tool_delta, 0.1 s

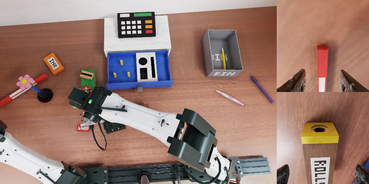R -87 687 141, 8 99 11, -27 -8 96, 78. L -605 710 207, -7 100 4, -62 -8 78, 37. Camera 786, 0 95 32, 100 0 0

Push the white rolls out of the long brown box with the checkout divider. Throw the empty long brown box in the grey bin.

R500500500500500500501 L494503500499498500502
